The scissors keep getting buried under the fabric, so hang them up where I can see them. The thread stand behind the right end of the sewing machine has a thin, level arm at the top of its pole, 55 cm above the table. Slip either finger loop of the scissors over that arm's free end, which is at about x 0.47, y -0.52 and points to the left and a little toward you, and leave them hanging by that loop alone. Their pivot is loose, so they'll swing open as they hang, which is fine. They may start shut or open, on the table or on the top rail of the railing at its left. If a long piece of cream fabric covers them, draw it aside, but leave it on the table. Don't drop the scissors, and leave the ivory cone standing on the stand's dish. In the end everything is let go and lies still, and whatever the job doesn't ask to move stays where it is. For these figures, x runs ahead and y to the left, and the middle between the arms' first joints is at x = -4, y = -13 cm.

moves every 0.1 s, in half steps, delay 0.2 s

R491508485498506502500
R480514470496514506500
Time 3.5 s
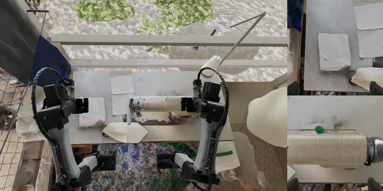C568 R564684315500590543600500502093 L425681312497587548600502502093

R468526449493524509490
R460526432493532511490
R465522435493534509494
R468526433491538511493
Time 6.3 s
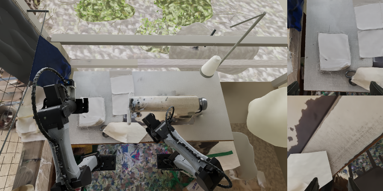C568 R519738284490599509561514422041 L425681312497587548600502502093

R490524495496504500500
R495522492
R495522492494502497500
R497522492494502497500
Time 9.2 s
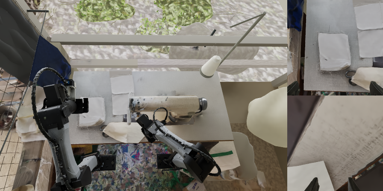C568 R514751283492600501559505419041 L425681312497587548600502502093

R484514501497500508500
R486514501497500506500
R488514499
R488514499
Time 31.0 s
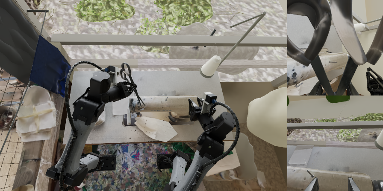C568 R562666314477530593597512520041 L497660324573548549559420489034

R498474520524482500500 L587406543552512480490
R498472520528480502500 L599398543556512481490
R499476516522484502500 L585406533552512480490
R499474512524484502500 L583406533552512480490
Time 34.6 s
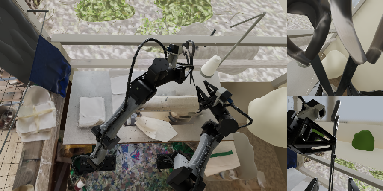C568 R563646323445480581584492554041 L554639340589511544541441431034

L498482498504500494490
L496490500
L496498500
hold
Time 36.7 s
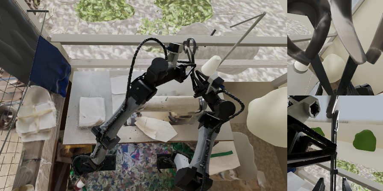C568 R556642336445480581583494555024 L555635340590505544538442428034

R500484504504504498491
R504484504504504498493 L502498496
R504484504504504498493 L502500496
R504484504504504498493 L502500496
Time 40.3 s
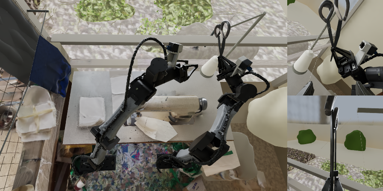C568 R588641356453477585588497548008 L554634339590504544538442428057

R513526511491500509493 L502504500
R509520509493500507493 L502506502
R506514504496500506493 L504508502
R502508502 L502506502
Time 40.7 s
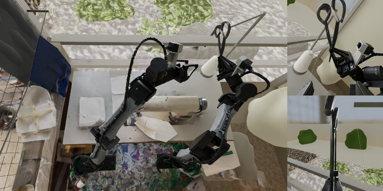C568 R590643357453478586588500548008 L554633339590504544538442428057

R502506502 L504508502
R500506500 L502506502
R500506500 L502508502
R502506500 L502508502
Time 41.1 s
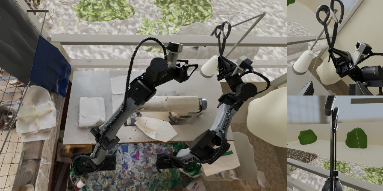C568 R590644357453479586588502548008 L554633339590503544537442428057

R500504500 L502508502
R500502500 L504508502
L504508502
L502506502
L502506502
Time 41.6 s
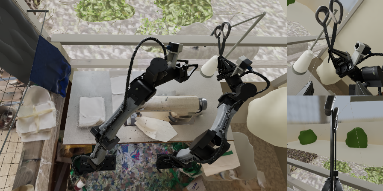C568 R590645357453479586588503548008 L554633339590504544538442428057

L502506502
L502506502
R506500504 L502506502
R513502509 L502506502
R525502516 L502506500
R536500521 L502504502
R542488522 L502504502
R542480520 L502504502
R535486515 L502504500
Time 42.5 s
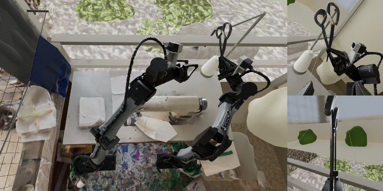C568 R594647360454480586588504548008 L554633339590504544538442428057

R531492515 L502504502
R521488512 L502504502
R519486514 L502504502
R519488512 L502504502
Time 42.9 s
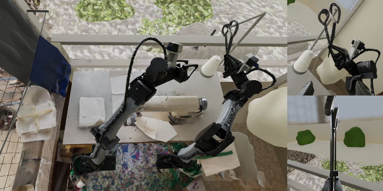C568 R601647363455479587588504547008 L554634339590504544538442428057

R515488507 L502504502
R511488507
R509488507
R511488507
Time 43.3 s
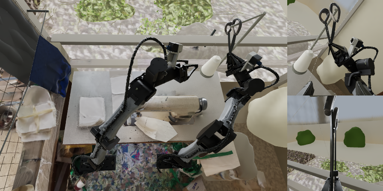C568 R605647365455479587588504547008 L554634339590504544538442428057

R513488507
R510490505
R504490502
R498488500
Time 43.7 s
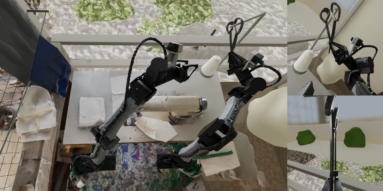C568 R607647367455479587588504547008 L554634339590504544538442428057

R496488500
R496488500
R496490500
R498494500
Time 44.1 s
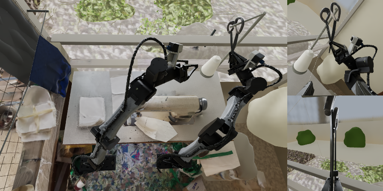C568 R607646367454479586588503547008 L554634339590504544538442428057

hold
hold
hold
hold
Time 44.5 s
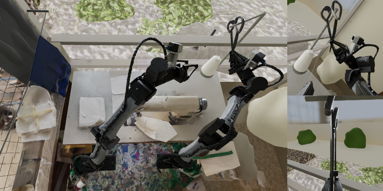C568 R607645366453479586588502548008 L554634339590504544538442428057

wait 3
R503504494
R505506490
R507510485
R510514481
R508514483
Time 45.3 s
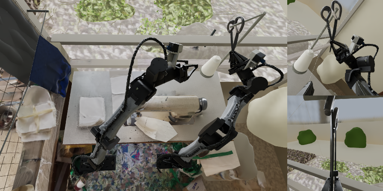C568 R607645366454479586588503548008 L554634339590504544538442428057

R503510488
R497506492500500498538
R495504494500500498538
R497506494500500500527
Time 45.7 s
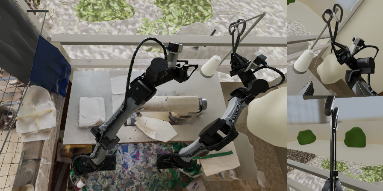C568 R609646365454479586588503548017 L554634339590504544538442428057

R498510496
R498510498
R500508498
R508508481494504501525
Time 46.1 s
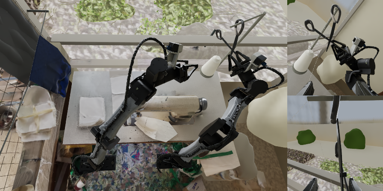C568 R608646364454478586588501548044 L554634339590504544538442428057

R517510463494510499525
R527512440490520497538
R532510426490526495525
R528510434491524493514
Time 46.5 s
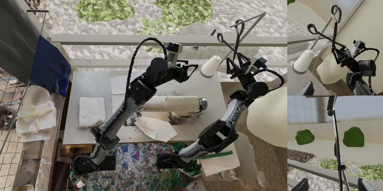C568 R611648360458480589590504543079 L554634339590504544538442428057

R523508444491522493500
R520514458490520495500
R519522465488518499500
R518522471490516499500
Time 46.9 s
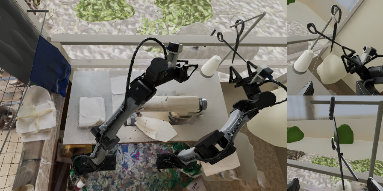C568 R614647348469484594595502531092 L554634339590504544538442428057

R516518477490514499500
R513518483492512499500
R511516485492510501500
R509516487494508501500
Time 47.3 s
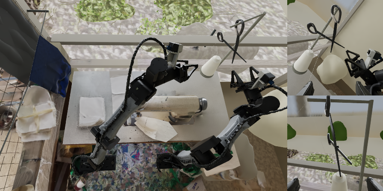C568 R616647343477488597597502524092 L554634339590504544538442428057

R511514485494508499500
R509512485494508499500
R507510489496506500500
R504508494
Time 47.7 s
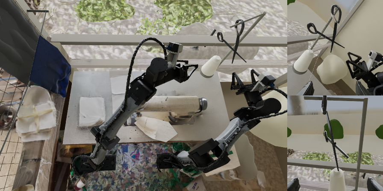C568 R617648340481490598598503519092 L554634339590504544538442428057

R504510500
R504512502
R504510502
R504510502
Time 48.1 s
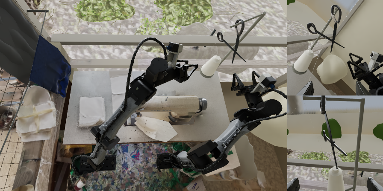C568 R617648339483490598598502517092 L554634339590504544538442428057

R502508500
R502508500
R502506502
R502504502
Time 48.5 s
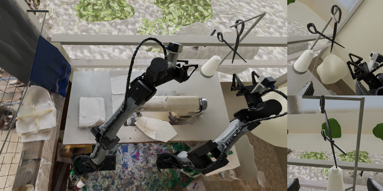C568 R617649339483491598599502517092 L554634339590504544538442428057

hold
hold
hold
hold
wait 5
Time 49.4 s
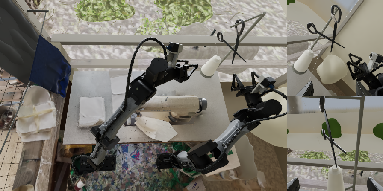C568 R617649339483491598598503517092 L554634339590504544538442428057

hold
R498496500
R498496500
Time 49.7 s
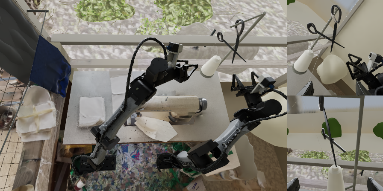C568 R617650339483491598598503517092 L554634339590504544538442428057

done
